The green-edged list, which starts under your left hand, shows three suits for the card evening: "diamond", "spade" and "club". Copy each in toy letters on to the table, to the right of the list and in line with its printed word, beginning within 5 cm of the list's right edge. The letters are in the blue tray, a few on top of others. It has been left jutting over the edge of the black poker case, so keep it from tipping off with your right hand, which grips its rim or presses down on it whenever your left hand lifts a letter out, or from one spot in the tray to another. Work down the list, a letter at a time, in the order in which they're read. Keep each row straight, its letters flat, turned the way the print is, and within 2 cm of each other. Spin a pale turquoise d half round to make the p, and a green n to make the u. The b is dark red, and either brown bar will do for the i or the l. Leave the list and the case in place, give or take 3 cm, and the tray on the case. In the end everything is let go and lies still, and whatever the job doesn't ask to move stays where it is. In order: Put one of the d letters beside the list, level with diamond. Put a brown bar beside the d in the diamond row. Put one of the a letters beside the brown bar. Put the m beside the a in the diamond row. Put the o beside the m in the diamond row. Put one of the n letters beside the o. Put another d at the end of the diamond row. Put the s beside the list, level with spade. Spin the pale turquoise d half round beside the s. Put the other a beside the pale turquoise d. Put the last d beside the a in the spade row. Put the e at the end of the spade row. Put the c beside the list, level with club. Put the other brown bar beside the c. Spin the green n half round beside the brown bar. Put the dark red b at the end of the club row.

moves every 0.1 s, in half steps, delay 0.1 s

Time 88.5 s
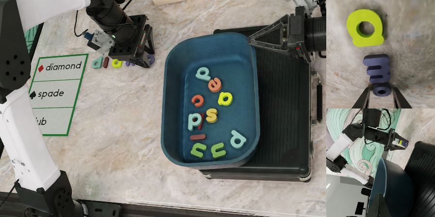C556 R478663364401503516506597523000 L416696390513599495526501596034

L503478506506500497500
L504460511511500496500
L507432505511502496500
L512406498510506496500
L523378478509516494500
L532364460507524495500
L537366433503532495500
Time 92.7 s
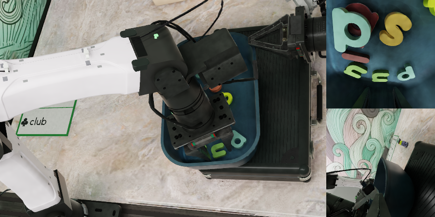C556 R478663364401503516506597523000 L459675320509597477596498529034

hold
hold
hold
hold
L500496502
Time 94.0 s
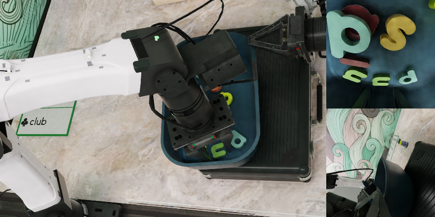C556 R478663364401503516506597523000 L458677320509597476596498528034

L500516500499498506500
L500512502
L500510502
L500510502
L500510500
L500510500
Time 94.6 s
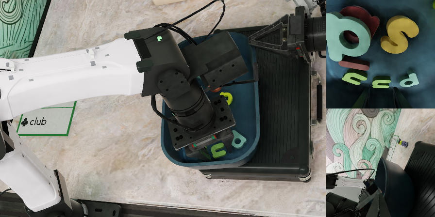C556 R478663364401503516506597523000 L458678320508597476596499528034

L500508502
L500504502
hold
hold
hold
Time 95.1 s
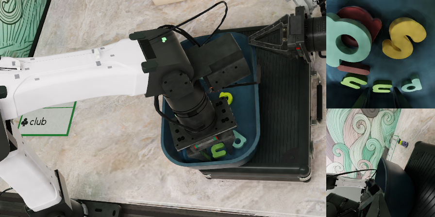C556 R478663364401503516506597523000 L458679320506597475596501529034

hold
hold
L502498500500500500486
L502498500500500500486
L502498500500500500492
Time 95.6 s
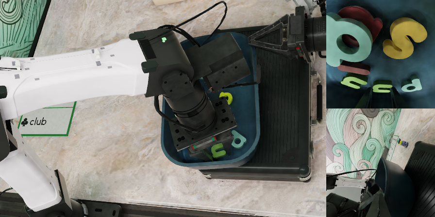C556 R478663364401503516506597523000 L458679320506597475596501529026

hold
L502480500501502494500
L504462501504502487500
L502436500506506489507
L500410500506508489500
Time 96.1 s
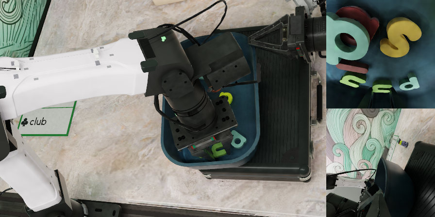C556 R478663364401503516506597523000 L459678320508597476596500529024

L494394503509522494500
L483394507512536500500
L463410523515546505500
L449426535516554509500
L434456554517556513500
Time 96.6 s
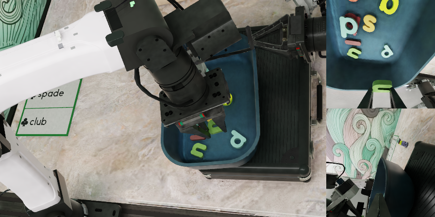C556 R478663364401503516506597523000 L461658323512597481598491516024

L431478573518558513500
L444498554512546512500
L451504555512548510500
L456502562513552506500
L468500550513542502500
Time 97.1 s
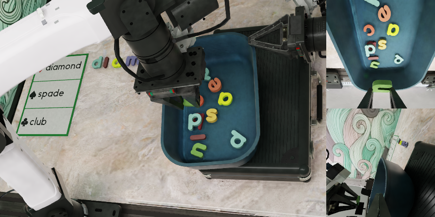C556 R478663364401503516506597523000 L453654334503599486599495489024

L464498561513544502500
L463500565514550500500
L470498552510542500500
L466500563512544500500
L467498569512550500500
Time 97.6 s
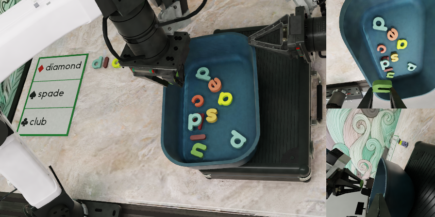C556 R478663364401503516506597523000 L446654345501600491595496468024

L475500553510542500500
L470500564510544500500
L469500568510550498500
L477498555508542499500
L470500564510544498500
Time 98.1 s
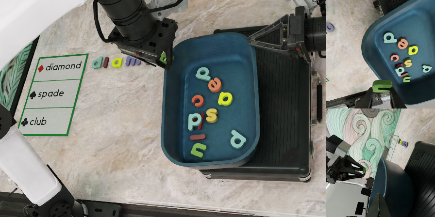C556 R478663364401503516506597523000 L440654357500600495585497448024

L471500568510550498500
L479500554508544499500
L474508563508546499500
L471518566506550499500
L481514554506542499500
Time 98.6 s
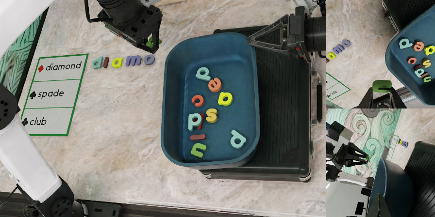C556 R478663364401503516506597523000 L434655367500600496572497431024

L478528561506544499500
L480536560508550499500
L488530549508542499500
L484544549508544499500
L484558547506548499500
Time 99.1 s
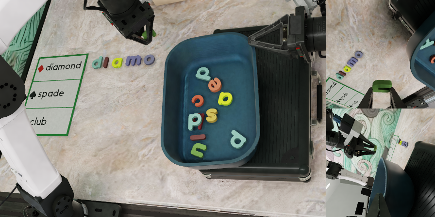C556 R478663364401503516506597523000 L429660377499600498555498416024

L488554535504540499500
L488566537502542502500
L490572536504548501500
L493558530504540501500
L489568530504542501500
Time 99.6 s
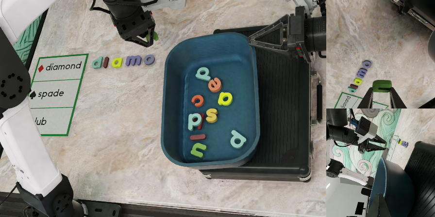C556 R478663364401503516506597523000 L426671382498600498534498406024

L491566530506542501500
L492558526506538501500
L494558521504536501500
L497552519506534501500
L497550517504532501500
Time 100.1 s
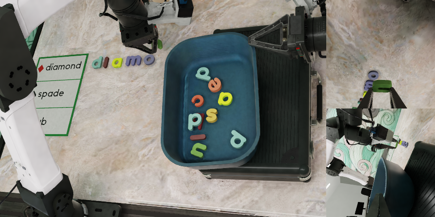C556 R478663364401503516506597523000 L425681386497600499514499401024

L496546513504528501500
L496538511504522501500
L495532509502518502500
L495528507502514502500
L495530505502514502500
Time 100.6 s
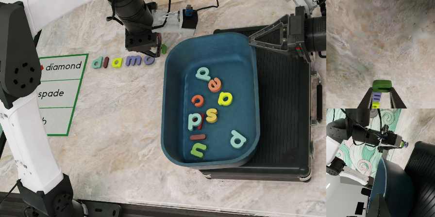C556 R478663364401503516506597523000 L424688387496600501501501400024

L494530501502512502500
L494530501500512500500
L496526501500510500500
L496520501500508500500
L496516499500506500500
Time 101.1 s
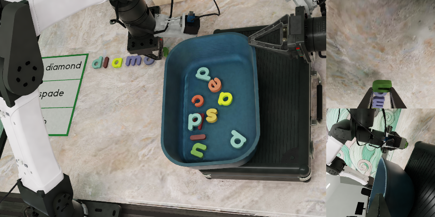C556 R478663364401503516506597523000 L424691388496600502496502400024

L496512499
L495512497
L495510497
L498506498
hold
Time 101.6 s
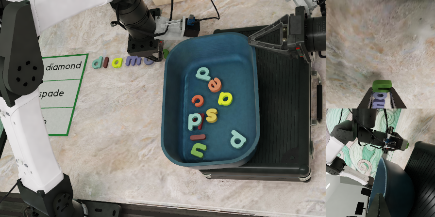C556 R478663364401503516506597523000 L424692387496600502494502400024

hold
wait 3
L489504498498490500500
L481508495496480503500
L483512495496480503500
L489512496496484503500
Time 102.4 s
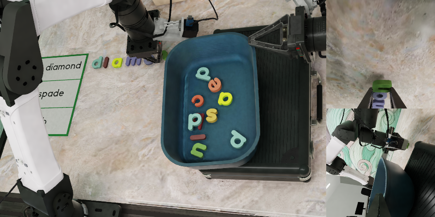C556 R478663364401503516506597523000 L422693387495600501497501400024

L497510496498490500500
L500508498498494500500
L500504498
L500504500
hold
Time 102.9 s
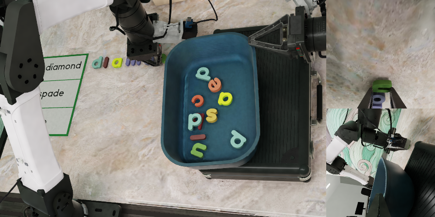C556 R478663364401503516506597523000 L421695387494600499501500400024

hold
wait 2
L500502500498496500514
L500502500498496500514
L500500500498498500509
hold
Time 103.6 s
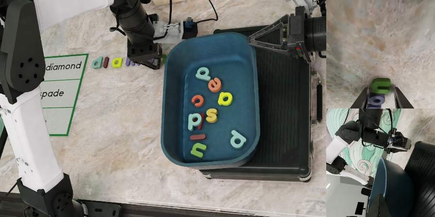C556 R478663364401503516506597523000 L421696387494600499502499400037

L505478507506500497500
L506460511511500494500
L509432507511500494500
L511404502510500496500
L516368487510502496500
L524346474508502497500
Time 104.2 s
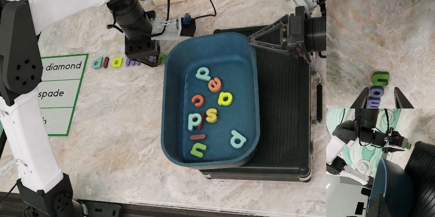C556 R478663364401503516506597523000 L421691387495600500504500400037

L527340445506502499507
L531346424501502504507
L534364401499502506500
L534378391497500507500
L529410387497500507500
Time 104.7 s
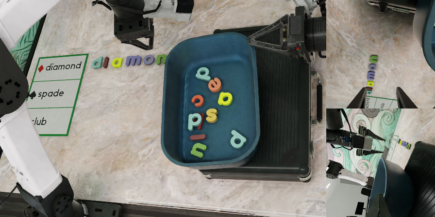C556 R478663364401503516506597523000 L429666379495600503502503400043

L526432394
L526450402
L512466431
L513476433503496504500
L518482428503496504500
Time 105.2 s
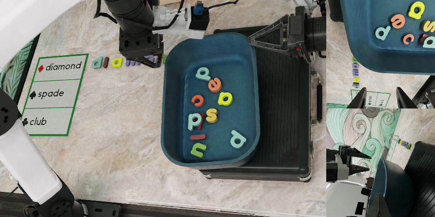C556 R478663364401503516506597523000 L437657361493600501501501400043

L526482414
L521480431
L517482434
L519488432504494499500
L520492430
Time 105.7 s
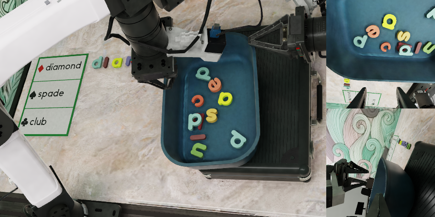C556 R478663364401503516506597523000 L442658349490599501502501400043

L525512431
L519526444504498497500
L512524463
L515524479505498493500
L513524492505498491500
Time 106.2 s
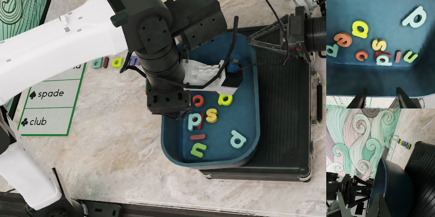C556 R478663364401503516506597523000 L445664337485599500502500400043

L511528492505500491500
L511524494505502491500
L513518494505502491500
L513512496505504491500
L511510494505504493500
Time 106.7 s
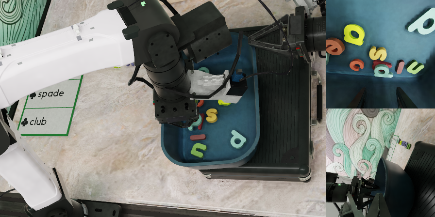C556 R478663364401503516506597523000 L445671337486599500504501400043

L509510494503504493500
L507510495503504493500
L507510495503504495500
L507506495501504496500
L507500495
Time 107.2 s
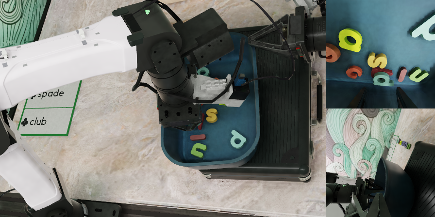C556 R478663364401503516506597523000 L446674337487599501504501400043

L505498495
L503498493
L503498493
L503498493
L503496493
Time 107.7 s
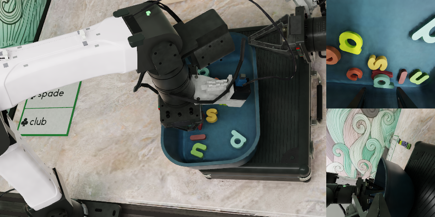C556 R478663364401503516506597523000 L446675337488599501504502400043

L501496496
L500496498
L500494500
L500494500
L500494500
L500494500
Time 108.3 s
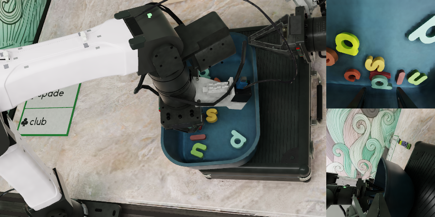C556 R478663364401503516506597523000 L446675336488599501503502400043

hold
hold
hold
hold
L498508500498504502500
L494514501497506505500
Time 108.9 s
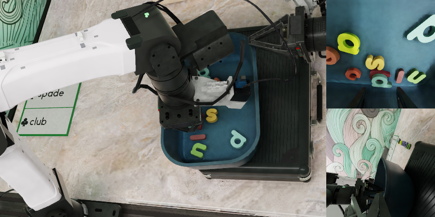C556 R478663364401503516506597523000 L447674336489599502503502400043

L494518501497506507500
L496520501497504507500
L498520502497502507500
L496520503497500509500
L496520503497500509500
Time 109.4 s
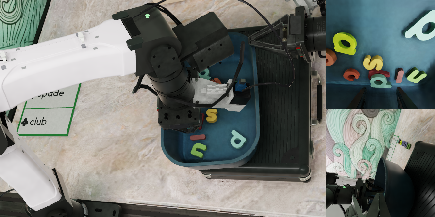C556 R478663364401503516506597523000 L446675336488599501499501400043

L496518503497500507500
L498516502497500507500
L498514502499498506500
L498514502499498506500
L498512502
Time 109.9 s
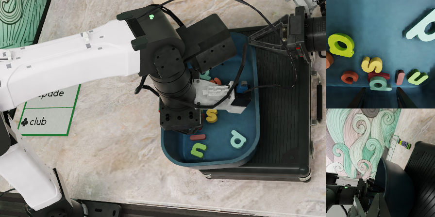C556 R478663364401503516506597523000 L446676336487599500499500400043

L498506502
hold
hold
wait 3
L500500502500500500485
L500500502500500500485
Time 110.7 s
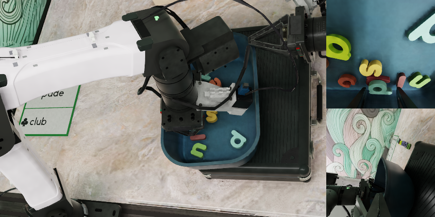C556 R478663364401503516506597523000 L446677335485599500499500400040

L502500500500500500491
L502498500
L504480501503500491500
L505462503505500485500
L505446503505498485507
L504432501506494487500
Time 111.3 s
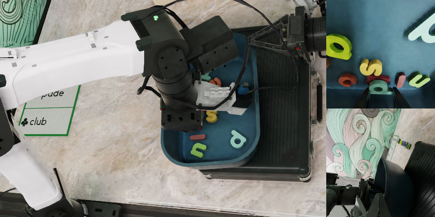C556 R478663364401503516506597523000 L446676336486599500499500400032

L502428502504480489500
L498430500503468491500
L490432500501456492500
L486432502501450492500
L485434509500446490500
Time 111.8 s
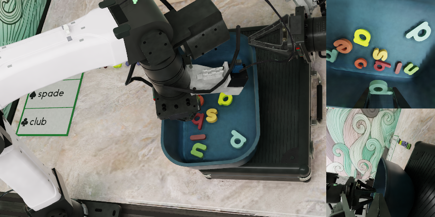C556 R478663364401503516506597523000 L447666337491600502514503401032

L486436513500444490500
L485442521500444490500
L484448527500444490500
L485458531500444490500
L484466535501444492500
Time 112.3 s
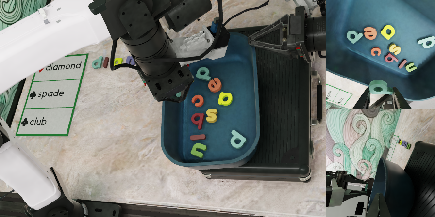C556 R478663364401503516506597523000 L446658343494600501546504411032

L486474537501444492500
L489482541501446492500
L491490542501446494500
L493494544499446494500
L494496546499446494500
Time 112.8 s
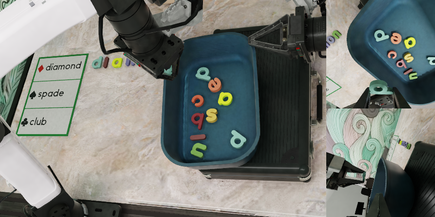C556 R478663364401503516506597523000 L443655352497600502574503432032

L494494546501446494500
L494494546501446496500
L496492545501446496500
L494494548501444496500
L490494546499444496500
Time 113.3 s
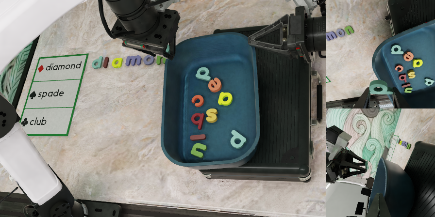C556 R478663364401503516506597523000 L441655362498600502592502461032

L489494544499444496500
L490494546500446498500
L491496544500446498500
L491500544498446498500
L487506543498444498500
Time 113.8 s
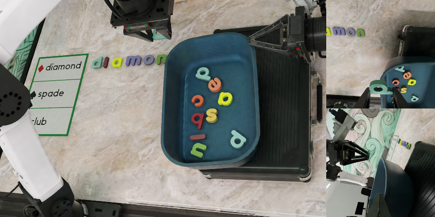C556 R478663364401503516506597523000 L439655372499600502600501494032

L487510543496444499500
L488516539495444497500
L492518538495444497500
L493526532495444497500
L495530531497444494500
